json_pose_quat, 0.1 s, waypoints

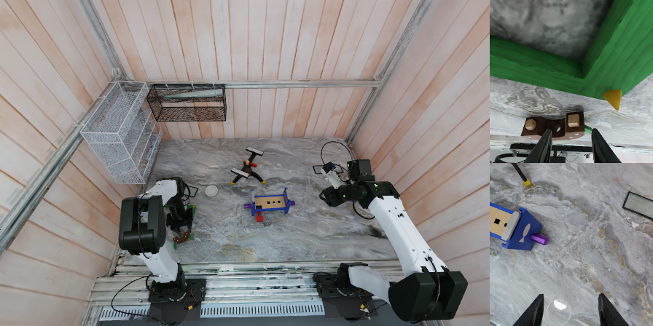R 285 -268 184, 48 22 -85, 42 -91 0, 52. L 209 308 31, -35 -8 -93, 24 -97 -1, 39. Camera -117 59 880, 63 -1 -78, -2 -100 0
{"right": {"position": [0.285, -0.268, 0.184], "rotation": [0.057, -0.940, -0.206, -0.268], "gripper": 0.052}, "left": {"position": [0.209, 0.308, 0.031], "rotation": [0.018, 0.976, 0.120, -0.180], "gripper": 0.039}}

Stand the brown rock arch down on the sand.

{"right": {"position": [0.285, -0.268, 0.183], "rotation": [0.055, -0.941, -0.203, -0.266]}, "left": {"position": [0.210, 0.305, 0.023], "rotation": [0.014, 0.977, 0.117, -0.175]}}
